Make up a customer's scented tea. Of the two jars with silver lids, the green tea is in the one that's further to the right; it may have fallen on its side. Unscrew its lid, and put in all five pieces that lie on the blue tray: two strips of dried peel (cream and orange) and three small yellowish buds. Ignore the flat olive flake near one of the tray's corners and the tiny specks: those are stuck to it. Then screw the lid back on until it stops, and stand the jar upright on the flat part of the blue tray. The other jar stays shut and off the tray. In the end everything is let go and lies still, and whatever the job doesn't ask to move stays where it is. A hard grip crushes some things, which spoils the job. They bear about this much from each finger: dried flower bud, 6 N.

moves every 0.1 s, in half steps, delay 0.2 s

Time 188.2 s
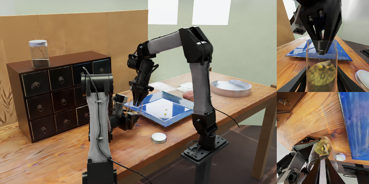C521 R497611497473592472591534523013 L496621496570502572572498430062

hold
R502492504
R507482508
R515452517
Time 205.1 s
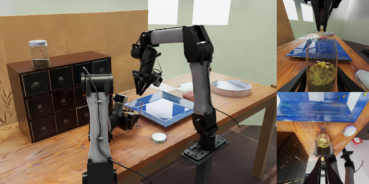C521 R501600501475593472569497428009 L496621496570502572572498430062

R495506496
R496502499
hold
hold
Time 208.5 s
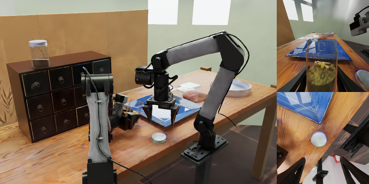C521 R524620466504600491592493462091 L496621496570502572572498430062

R485526526515500504500
R493516522513500500500
R501510518510500497500
R505508516509500494500
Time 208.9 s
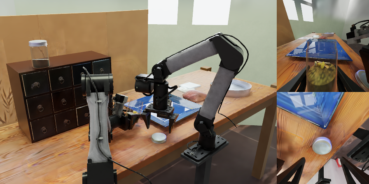C521 R521626468499600495592499461091 L496621496570502572572498430062

R509508514508500493500
R509508514509500492500
R509506512508500493500
R507504508505500496500
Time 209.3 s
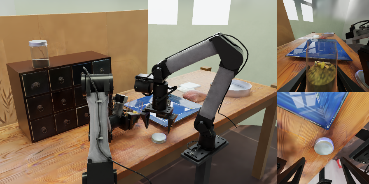C521 R521626469499600497592499461091 L496621496570502572572498430062

R505502504
hold
hold
hold
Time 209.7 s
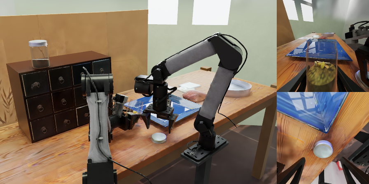C521 R522627470502600499592498461091 L496621496570502572572498430062

hold
R498516496
R495534494
R496542495
R492538497
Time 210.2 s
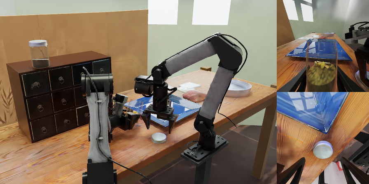C521 R522630470502600499592498461091 L496621496570502572572498430062

R489532502
R489530502
R490520500
R493512500
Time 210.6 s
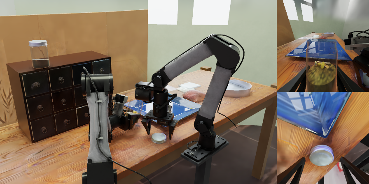C521 R522634469502600499592498461091 L496621496570502572572498430062

R493504500
R496504499
R500504497
R500504497
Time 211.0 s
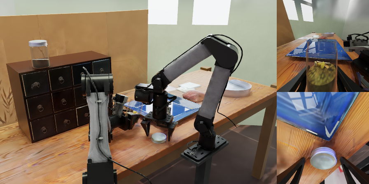C521 R521636470500600500592500461091 L496621496570502572572498430062

R501504496
hold
hold
hold
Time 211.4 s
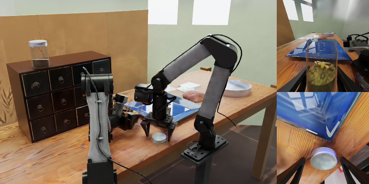C521 R521636469501600500592499461091 L496621496570502572572498430062

hold
R500500500498500499460
R500500500498500499460
R500498500500500500460
R497496500500500500460
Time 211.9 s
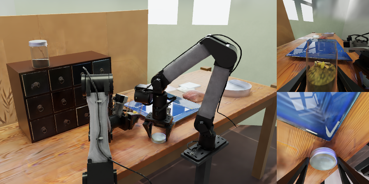C521 R521636469502600499592498461065 L496621496570502572572498430062

R497496500500500500460
R497496500500500500460
R497484500
R497472500
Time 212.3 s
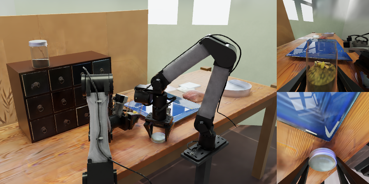C521 R521636469502600499592498461065 L496621496570502572572498430062

R497434500500494503490
R496402502499488504490
R496370505499462514490
R502358504495434519490
R508368506493410522490
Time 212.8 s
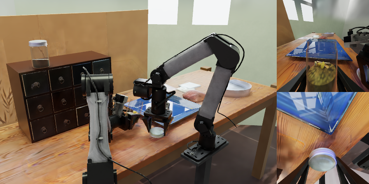C521 R518625471497600501594503465065 L496621496570502572572498430062

R508382509491392526490
R492402527491380528490
R473412542490372533490
R445436572492376534490
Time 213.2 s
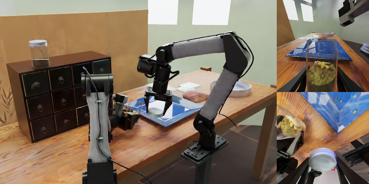C521 R518606477484599497599516503065 L496621496570502572572498430062

R428460591492382534490
R423482595493394535490
R421492591495404536490
R437508550497428530490
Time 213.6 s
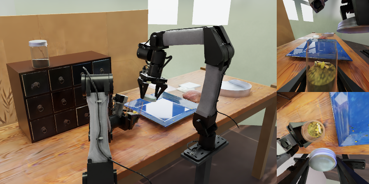C521 R508600494478596482583528549065 L496621496570502572572498430062

R452522514497450523490
R473516489497470518490
R480506493498482516490
R482504494497488513490
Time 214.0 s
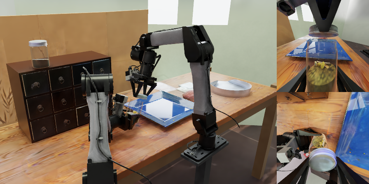C521 R501603501476594475565535568065 L496621496570502572572498430062

R485504493497490510490
R486502495497492510490
R486502495496492509490
R488502496497494508490
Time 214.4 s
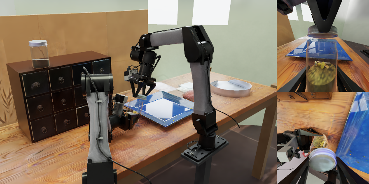C521 R501603501475593474562536570065 L496621496570502572572498430062

R491502498496496505490
R496502499
hold
hold
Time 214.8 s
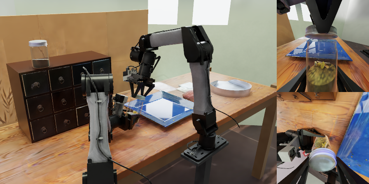C521 R499604500473592472559539571065 L496621496570502572572498430062

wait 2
R498508499
R495516496
R493524492500506497490
R492528491498510496490
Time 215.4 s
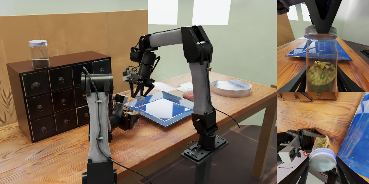C521 R499605500473592471558540571065 L496621496570502572572498430062

R492526494499516494490
R493522500498520493490
R496512502496524492490
R497508500494528491490
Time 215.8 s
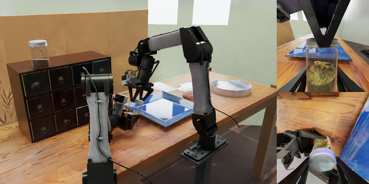C521 R498608498473592471561540569065 L496621496570502572572497430062

R497508500493532490490
R498506499491534488490 L500496500
R498506499491538486490 L500494500
R501506498489542484490 L500494500
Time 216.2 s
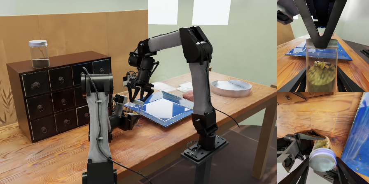C521 R498609498473592471570540560065 L496622496570503572572497430062

R500504500486550482490 L500494500
R500504500485558481490 L500494500
R500504500481572475490 L500494500
R497504500476584472490 L500494500
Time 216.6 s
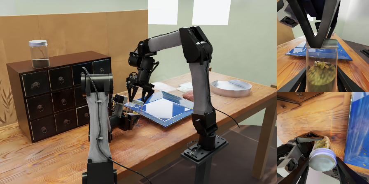C521 R498609498473592471584537539065 L496622496570503572572497430062

R500504500481566478490 L499496502
R500504500489544484490 L499496502
R499504502494524491490 L502494501
R499504502498516493490 L502494501
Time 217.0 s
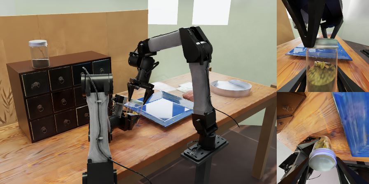C521 R498609498473592471594532513065 L496622496570503572572497431062

R499504502501510496490 L502496501
R499504502501508496490 L500496503
R499504502501506496490 L500496503
R500504500 L500496503
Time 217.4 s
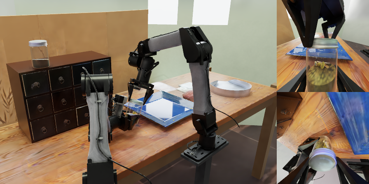C521 R498609498473592471595530507065 L496622496570503572572497431062

R501504498 L502496501
R501504498 L502496501
L500494503
L500494503
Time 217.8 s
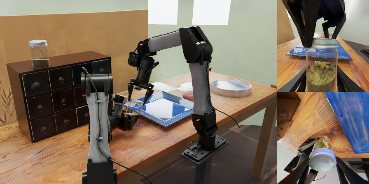C521 R498609498474592471596529505065 L496622496570503572572497431062

L500494503
L500494503
R503498500488536489490 L500494503
R502496501477576477490 L500492503
R503492502465614466490 L500492503
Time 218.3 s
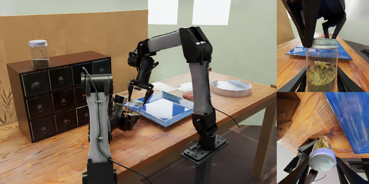C521 R498609498474592471596528503065 L496622495569503572572497431062

R505490504459638458490 L502492501
R504488505458636460490 L502492501
R502486507461630462490 L502494501
R502488507472594474490 L502494501
